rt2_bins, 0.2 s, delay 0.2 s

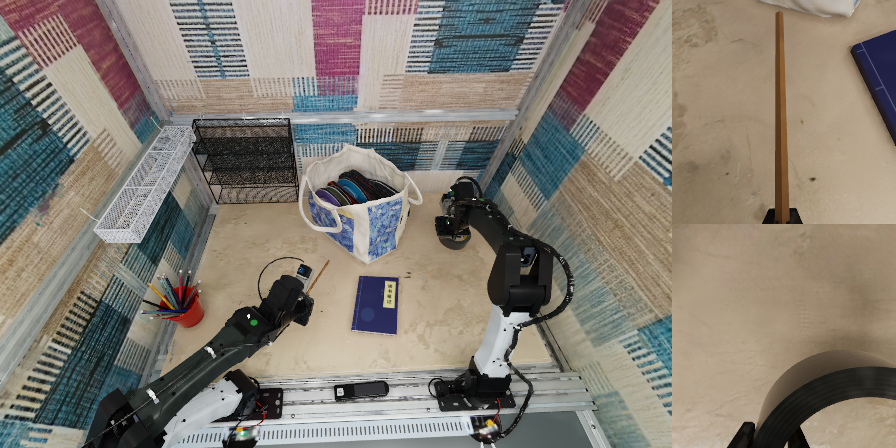R 474 -328 96, 40 -1 -92, -1 -100 0, 18. L 234 142 125, 63 -33 -70, -46 -89 1, 5. Camera -133 66 869, 65 -2 -76, -4 -100 0

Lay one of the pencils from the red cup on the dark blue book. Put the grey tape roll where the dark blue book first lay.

0 149 122 125 128 128 123 255 124 107 119 129 129 119 255
